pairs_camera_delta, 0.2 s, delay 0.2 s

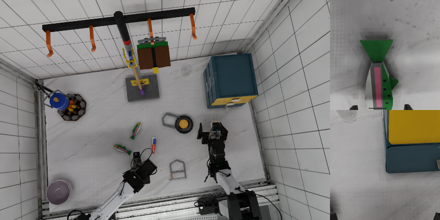R 227 76 1097, -1 -78 62, 100 -2 0, 94. L -122 327 1093, 0 19 98, 99 -12 3, 42. Camera 1164, 0 -19 -98

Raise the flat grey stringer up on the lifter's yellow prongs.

R: position x=+0 y=+0 z=+0 | L: position x=-2 y=+0 z=+15 rotation rx=-0.5 ry=-0.5 rz=+0.1 grip=+1
